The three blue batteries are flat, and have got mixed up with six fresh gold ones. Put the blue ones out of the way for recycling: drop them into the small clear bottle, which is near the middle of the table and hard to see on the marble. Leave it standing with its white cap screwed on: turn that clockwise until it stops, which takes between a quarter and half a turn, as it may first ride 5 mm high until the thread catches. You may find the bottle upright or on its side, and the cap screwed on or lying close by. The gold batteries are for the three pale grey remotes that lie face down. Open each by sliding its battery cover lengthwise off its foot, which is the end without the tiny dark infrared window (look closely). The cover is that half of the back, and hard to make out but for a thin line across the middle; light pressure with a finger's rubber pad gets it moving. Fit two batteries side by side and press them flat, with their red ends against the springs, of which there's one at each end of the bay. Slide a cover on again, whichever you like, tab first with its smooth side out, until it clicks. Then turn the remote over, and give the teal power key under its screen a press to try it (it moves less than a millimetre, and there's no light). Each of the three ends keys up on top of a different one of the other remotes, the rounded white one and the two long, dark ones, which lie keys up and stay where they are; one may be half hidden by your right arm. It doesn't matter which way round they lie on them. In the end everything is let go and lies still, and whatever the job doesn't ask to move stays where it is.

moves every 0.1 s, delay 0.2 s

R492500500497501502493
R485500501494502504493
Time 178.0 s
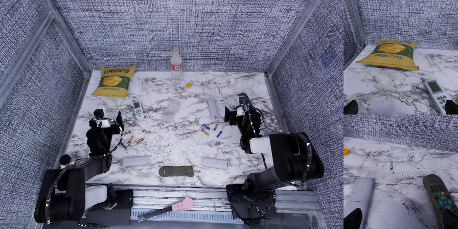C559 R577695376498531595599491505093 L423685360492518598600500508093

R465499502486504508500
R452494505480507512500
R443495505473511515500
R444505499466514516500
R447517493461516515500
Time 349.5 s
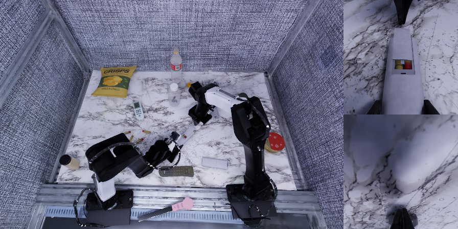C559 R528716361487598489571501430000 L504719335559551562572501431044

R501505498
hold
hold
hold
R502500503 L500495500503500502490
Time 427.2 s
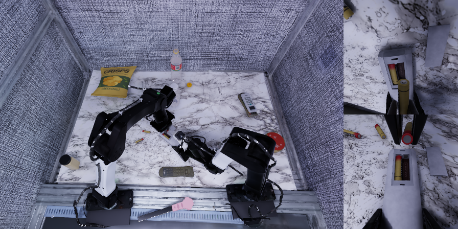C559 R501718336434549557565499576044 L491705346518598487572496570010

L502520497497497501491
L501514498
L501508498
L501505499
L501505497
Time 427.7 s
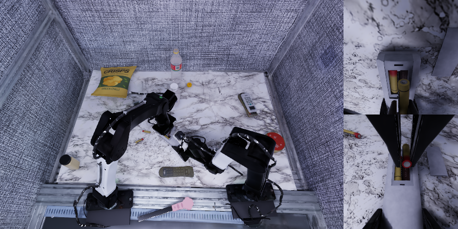C559 R501718336434549557565499576044 L492710345519597486565498576010

L500505497
L500505497
L500504497
L500502498
hold
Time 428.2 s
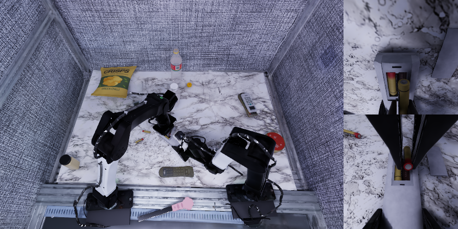C559 R501718336434549557565499576044 L493712345518597485565499576009

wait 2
L499501499
L499504500
L499506501
L499508501
L498507503
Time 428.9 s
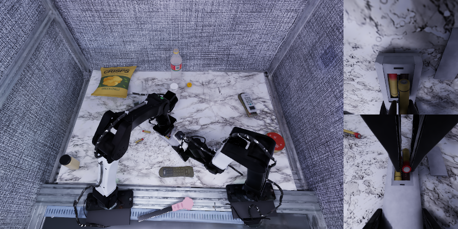C559 R501718336434549557565499576044 L493712345518597484566500576009

L496507505
L497505505
L498504504
L499503503
L499502503
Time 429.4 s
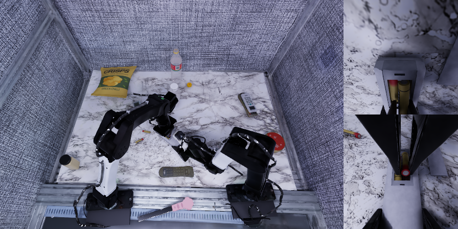C559 R501718336434549557565499576044 L493714344517597483566501576009

L499502503
L498502503
L498502503
L498502502
L499501502
L499501502
L499500501
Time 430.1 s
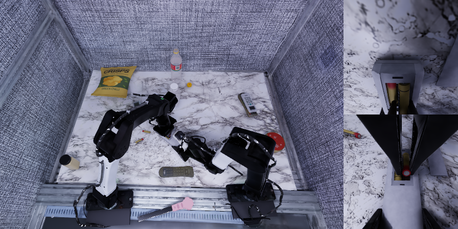C559 R501718336434549557565499576044 L493714345518597484566500575009

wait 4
L499500501500499500514
L499500501500499500509
L499500501500500500507
hold
L501500498
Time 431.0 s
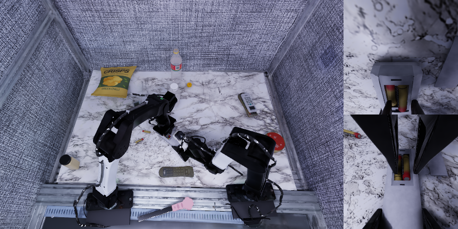C559 R501718336434549557565499576044 L492715345519597484566500576019

L501500498
L501500498
L501500498
L501500498
L501494499
L501487500
L502492498500500501482
L505497498500500500482
L504500497500500500495
L503500498
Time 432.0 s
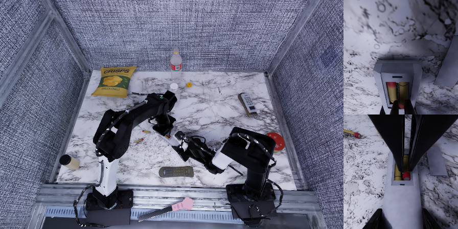C559 R501718336434549557565499576044 L492714345518597484566501575000

L502500499
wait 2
L501501499
L501503500
L500504500
L500505501
L499509500500499501500
L497511500500499502500
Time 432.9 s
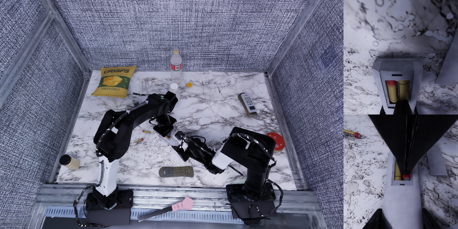C559 R501718336434549557565499576044 L493714345518597483566501575000

L495514499500499503500
L494517499499499504500
L492521498499499506500
L492522498498499506500
L490526498498499507500
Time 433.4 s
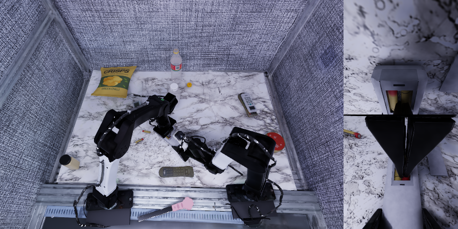C559 R501718336434549557565499576044 L492716344517597483566501575000

L488530497498499508500
L486534496497499509500
L484537495496499511500
L484537494496499511500
L484537495496499511500
L484537495497499510500
L484537494497499510500
L484537494497499510500
L484537494497499510500
L484537494497499510500
L484537494496499511500
L486529495497499509500
L488520496497499508500
L492506497498500505500
L496493499499500503500
L497484507502500503500
L498475515504500503500
L495475537509500508500
L488480554512499514500
L484497551511499516500
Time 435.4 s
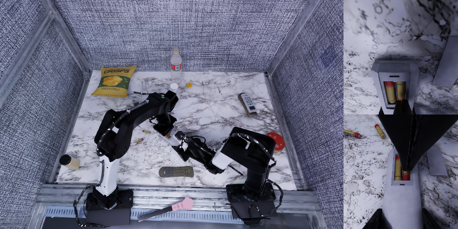C559 R501718336434549557565499576044 L493712347516598486566500575000

L479510540508499516500
L479518521504500512540
L485519513503500508540
L491511508503500504527
L494505507503500502500
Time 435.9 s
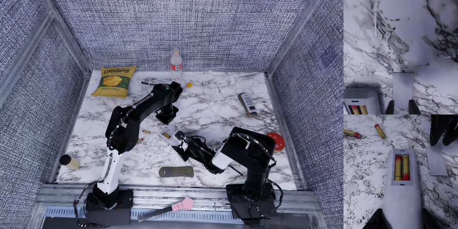C559 R501718336434549557565499576044 L491714363502600497566501576027

L496502506
L496501506
L496501505
L496501505
L496501504
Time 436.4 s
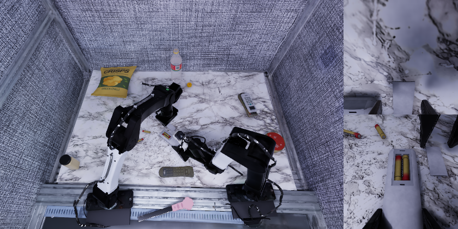C559 R501718336434549557565499576044 L491715364500600499566501576041

L496501503
L497501502
hold
hold
hold
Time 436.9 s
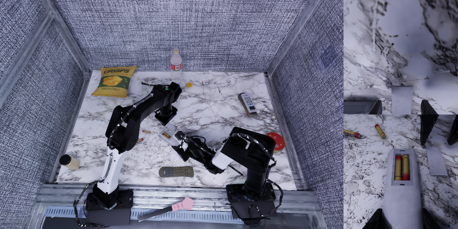C559 R501718336434549557565499576044 L490715365500600500565500576041

hold
L501503500499501500500
L501506500
L501508500
L501509501
L501508501
L501508502
L502505502
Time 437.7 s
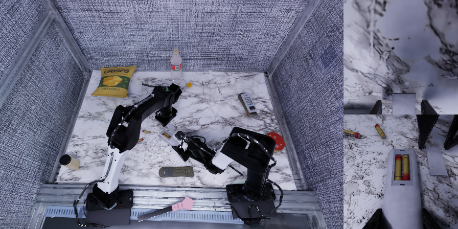C559 R501718336434549557565499576044 L489719364499600499566502575041

L502502502
hold
hold
hold
L501499500501501499471
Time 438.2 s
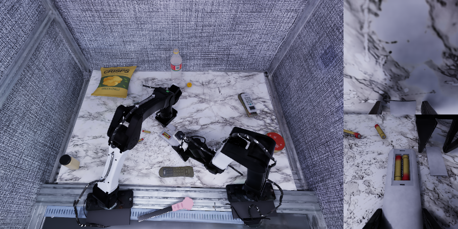C559 R501718336434549557565499576044 L489720365499600499566501575041

L501499500501501499471
L501499500500501499484
L500499500500500500488
L500499500500500500488
L500499500500500500488
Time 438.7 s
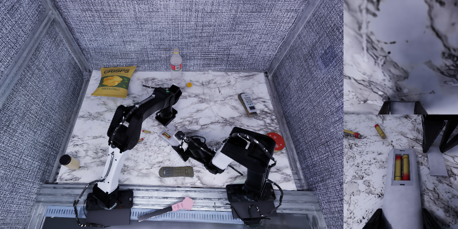C559 R501718336434549557565499576044 L490720365499600499567501575025

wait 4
L500491500
L500483500
L494471491
L489460482501499499490
L481462470
L476466463502497499490
L482481474503497498490
L492494489504498498490
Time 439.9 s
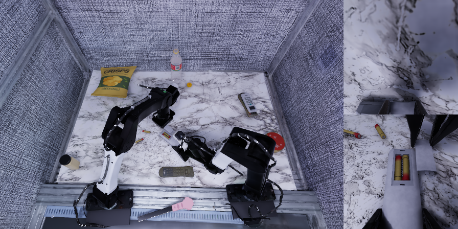C559 R501718336434549557565499576044 L483714356497600496566504575025

L500499501504498497490
L502496504504498498490
L503492505504498498490
L502491504503498498490
L502491503503498498490
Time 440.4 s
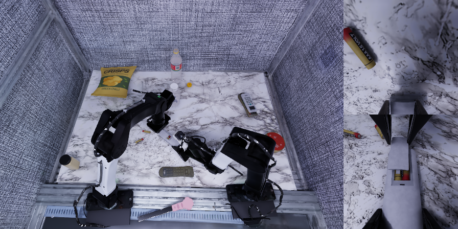C559 R501718336434549557565499576044 L481714352498600497566504575025

L502491503503498498490
L501494502503498498490
L501497502
L501501501
L501504501
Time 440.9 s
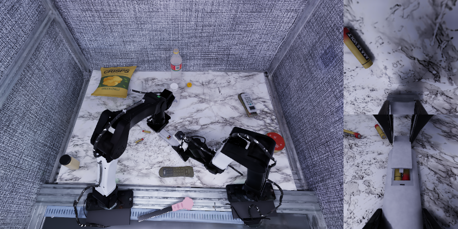C559 R501718336434549557565499576044 L481713353499600499565501576025

L500504501
L500502500
hold
hold
hold
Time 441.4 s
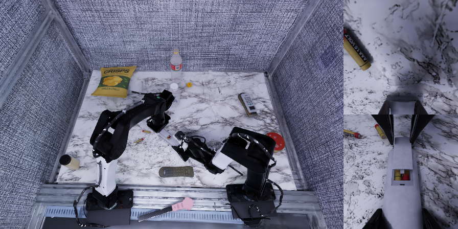C559 R501718336434549557565499576044 L481714353500600500565500576025

hold
L495500504500500500521
L490501508500500500521
L488503510497500497515
L489506510495502494500
L494508508492503491500
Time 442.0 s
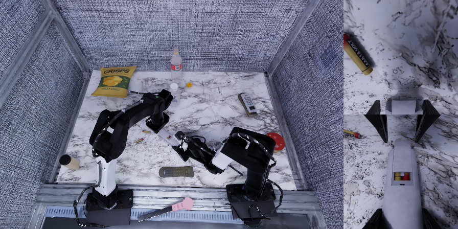C559 R501718336434549557565499576044 L478715355500600500563500578044

L499511505490504489500
L503513501489504489500
L504514497489505489500
L505510495491505492460
L505507496493504495460
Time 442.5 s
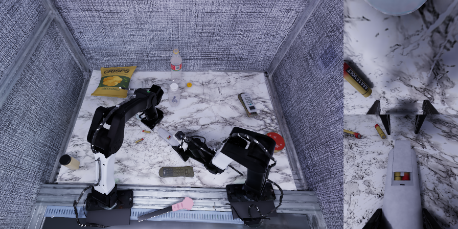C559 R501718336434549557565499576044 L475716359511599493562499578044

L506506496495504497477
L505506496496503498500
L504507496496503499500
L503507496496503499500
L503506497497502499500
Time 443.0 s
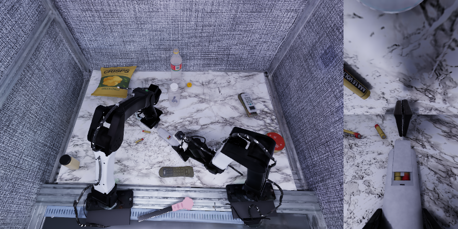C559 R501718336434549557565499576044 L475716358515598490563498577000

L502503498
hold
hold
hold
hold
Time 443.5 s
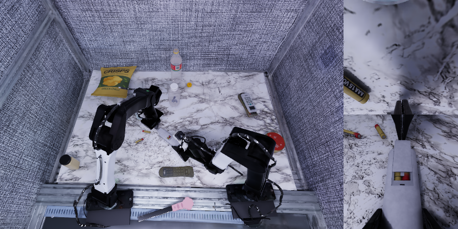C559 R501718336434549557565499576044 L476718357515598487565500576000

hold
L503500497
L506500495
L509499492
L512498490
L513498488
L512497489
L507496493
L505495496
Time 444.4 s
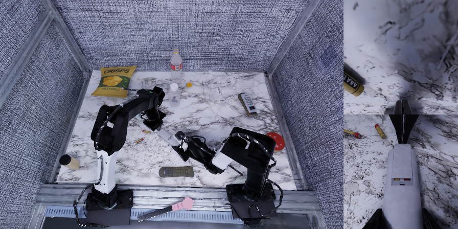C559 R501718336434549557565499576044 L479718355514598486566501575000

R496493502502500502490 L510493490499499497500
R493487504503500504490 L514492485497500495500
R488477507505500508490 L521490476493501492500
R483468511507500511490 L529489468490502489500
R480462513508500514490 L536487460487503487500
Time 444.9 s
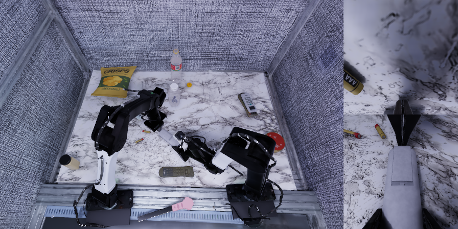C559 R501718336434549557565499576044 L480719354514598485565502576000

R477456515510500516490 L543486452483503484500
R478456515510500516490 L544485448482504483500
R478457514510501516490 L547484444480504481500
R477457514510500516490 L547484444480504482500
R478457515510500516490 L547484444480504482500
R478457514510500516490 L546484444480504482500
R478457514510500516490 L546484445480504482500
R477456514510500516490 L546484444480504482500
R478457515510500516490 L546484444480504482500
R478457514510500516490 L546484444480504482500
R478457514510500516490 L546484444480504482500
R480461512509500514490 L541485450482504483500
R483466511507500512490 L536486456485503485500
R489479507505500507490 L523489471491501491500
R495491503502500503490 L509492487497500496500
R498495501501500501490 L497482497504499504500
R500500499500500500490 L485473506511499512500
L480454504522498512500
L478437502531497510500
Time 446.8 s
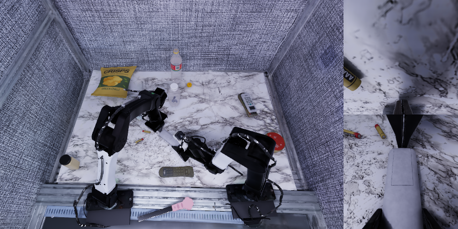C559 R501718336434549557565499576044 L481718353513598485566503575000

R500490500 L486436494536496495500
R500481500 L497444491537496482500
R500464500495504508490 L506458489535497473540
R499450500490509516490 L515463491534498467540
R497443502484514528490 L522459495535499462540
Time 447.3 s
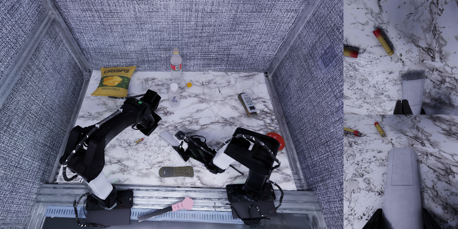C559 R502717335436553556566499575044 L474699344518597518564474572014

R493440505481518537490 L525454496536500460540
R493444506478520541490 L525448496537500458540
R492445506476520544490 L524445495538500458524
R491439508475520547490 L526443495538501457508
R491434509476520549490 L528439495538501457500
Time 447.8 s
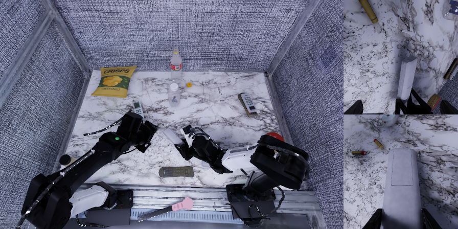C559 R505708333435552555575531559044 L477692334551574544546433559085

R491431510476519550490 L535442506534502462500
R492430509476518550490 L540443515530501466500
R492429509475517551490 L535448524525500474500
R493428509475516551490 L527453524520498480500
R494428508475514551490 L513454518518496484500
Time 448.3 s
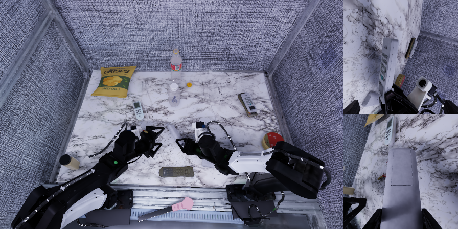C559 R506698332429543556559579515044 L490686333574536556516409537089

R495427508476513551490 L506456512515497487500
R495431507481510546490 L503459509514497489500
R495435507486508540490 L501465507512498491500
R495443507494505531490 L501468506510498491500
R495448507501503525490 L501470505509498492500
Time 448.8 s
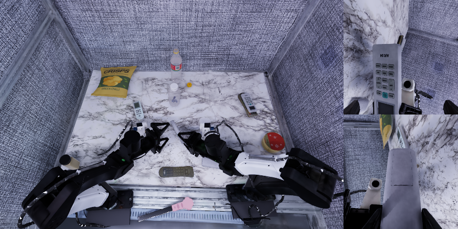C559 R506689332425534557526594479044 L493683336576527559509405531089

R495451507505502520490 L501473504509498493500
R495452507508502518490 L500477503508499494500
R495452508509502517490 L501483502506499496500
R495452508510501516490 L501490501503500497500
R495454507510501515490 L500496500
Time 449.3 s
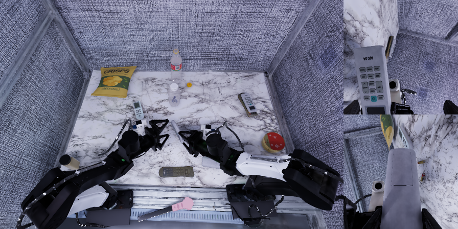C559 R506687332423531556514594468044 L493676337576518563502403524089

R495461506509501513490
R494469504507500510490
R495476503506500507490 L500502499
R496482503504500505490 L500503499
R498489502503500503490 L500503499
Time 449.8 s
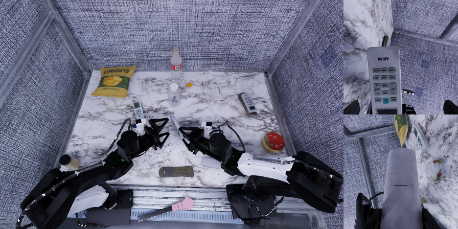C559 R505679333422520559505596474044 L493674337576515563501403523089

R499496501 L500503500
L500503500
L500503500
R501503500 L500502500
R500503500 L500502500
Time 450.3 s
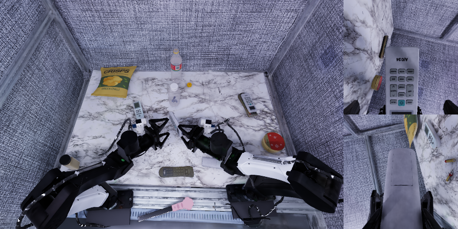C559 R504675334421515559501597477044 L493674337576515563501403523089

R500503500 L500502500
R500503500 L500502499
R501503500 L500502499
R501503500 L500502500
R500503500 L500502500
R500503500 L500502500
R501503500 L500502499
R501503500 L500502499
R500502500 L504502502
L507502505
L511502508
L513499510
L514495511
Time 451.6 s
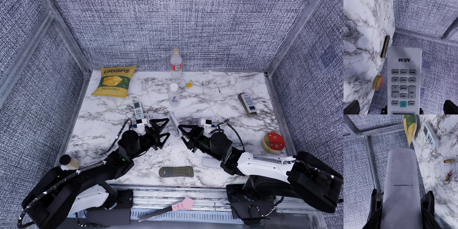C559 R505676334421516559502597477044 L494676338576518562502403525089

L514492512504498499500
L513491512504498498500
L512492512504498498500
L507492510504498498500
L503493507503498498500
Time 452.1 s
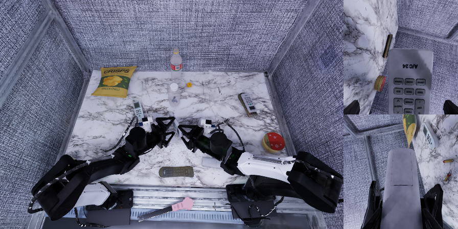C559 R505676334421516559502597477044 L500678341577519561504403526089

L501492504503498498500
L501492503503499498500
L501492503503499498500
L501492503503499498500
L501494503503499499500
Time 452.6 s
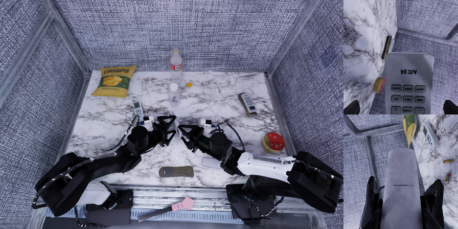C559 R505676334421516559502597477044 L501677342576519562503403525089

L501496502
hold
hold
hold
hold
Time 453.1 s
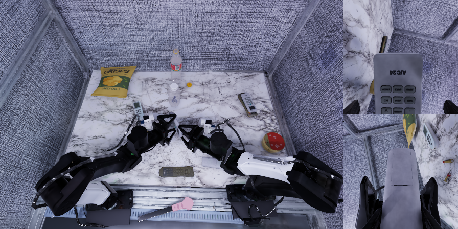C559 R505676334421516559502597477044 L501675342576516563501403523089

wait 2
L500501500500500500460
L500501500500500500460
L500501500500500500460
L500499500500500500480
R501503499 L500498499500500500486
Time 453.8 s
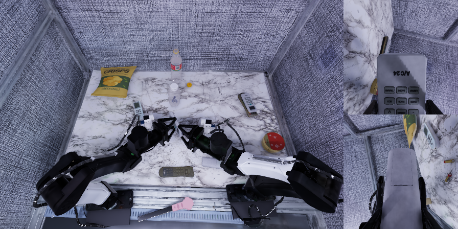C559 R505675334421515559502597477044 L501676343576516563502403523047

R501502499 L500498499500500500486
R500503499 L500499499500500500486
R500502499
R500502499
R501502499
R501502499
R501502499500500500521
R500502499499500500521
R501502499500500500517
R501502500 L499497501
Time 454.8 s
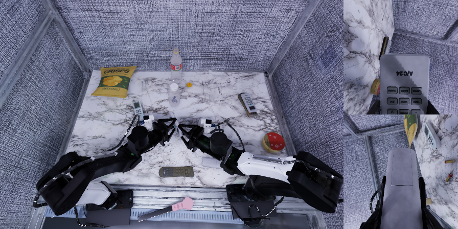C559 R504675334421515560501597477063 L501677342576517563502403524045

R501502500 L499497502
R501503500 L499497502
R501503499 L499498501
R501504499 L500498501
R508502494 L500498501
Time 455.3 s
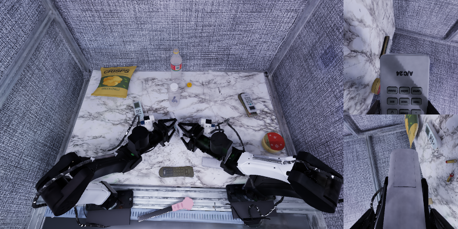C559 R504675334421514560501597477063 L501676342576517563503403524045

R516500490 L500498501
R530499481503498494500 L501498500
R540501475507497488500 L501498500
R537512477513493478500 L496500504500501503490
R530527482516490468500 L490503508499502507490
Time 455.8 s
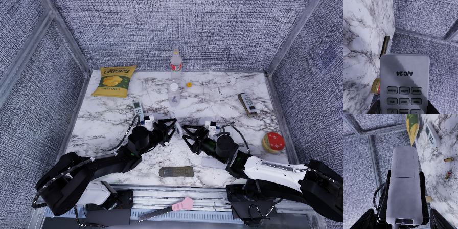C559 R511673330421512560500598480063 L501676342576517563503403524045

R522540486517487461500 L477510518495503518490
R520545484517484458500 L466519524492505528490
R520537482519481460500 L458529528488508537490
R520529481521478463500 L454542525483511543490
R520522481522476466500 L451553520479513547490
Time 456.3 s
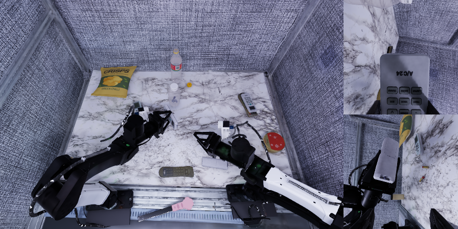C559 R524679325423527557537593506063 L492672355570529565519404522045

R520519480522474467500 L450564516475513549490
R520520479521471468500 L447568511473513550490
R520518477521469470500 L445564510473512550490
R520517476521467472500 L441558511475511550490
R519517474521465474500 L437553512476510549490
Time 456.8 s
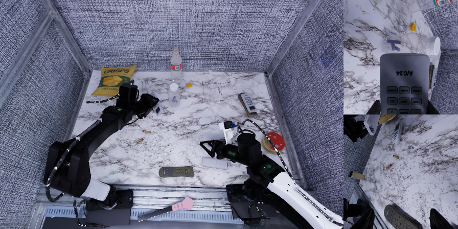C559 R534686322426545549565565539063 L475681373547570554568433529045

R519516473520463476500 L436551510476509548490
R519516473519461478500 L436548509477508547490
R519515472519459480500 L447549500479506538490
R519513471519458482500 L457549493482504530490
R518513470519456486500 L470550485485502520490
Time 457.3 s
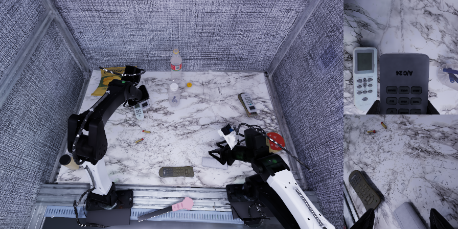C559 R543693319429560538564532570063 L459692387511590542593476528045

R518513470518455488500 L479549485488501513490
R515520472515459492500 L485543486490500508490
R511524474514462495500 L489542487491499506490
R503523479510472500500 L490538488492499504490
R497524482506481503500 L490536488492498504490
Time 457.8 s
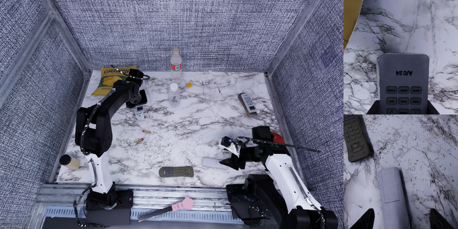C559 R554703314433572519529501596063 L452704387495593535597496525045

R494513487503489504500 L491532487492498504490
R494503493502495504500 L491528487492498504490
R495495496500498505500 L491526486492498504490
R495495493497499505500 L491525485491498504490
R494495491495499505500 L491525484491498503490
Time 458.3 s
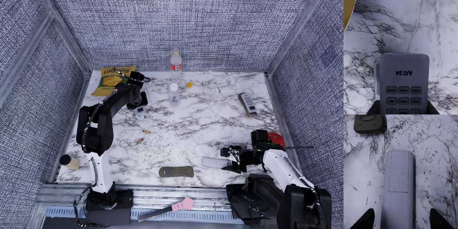C559 R554711311433573513513494599063 L452707388495593536597496525045

R494495490495500505500 L491525484491498503490
R494495491495500505500 L492523485491499503490
R496496492495500504500 L494514489494499502490
R497498494496500503500 L496505493497499501490
R499498496 L498500496
